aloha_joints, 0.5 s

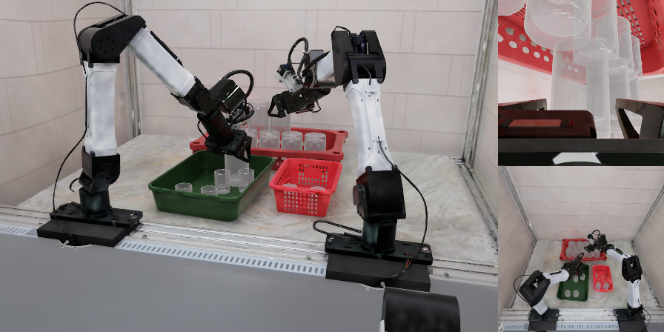R joints 21 126 101 -10 -27 -18, 538 -14 169, 52 68 -51, -80 60 -1, 82. L joints -40 95 50 -6 -13 -16, 336 70 81, 61 -22 -76, 35 94 1, 66. Camera -870 -264 489, 92 23 -33, 24 -97 0
[-0.701, 1.653, 0.866, -0.110, -0.235, -0.273, 0.71, 0.372, 2.199, 1.765, -0.169, -0.464, -0.316, 0.88]

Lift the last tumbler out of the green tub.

[-0.693, 1.620, 0.898, -0.094, -0.232, -0.262, 0.59, 0.356, 2.158, 1.734, -0.231, -0.463, -0.326, 0.88]
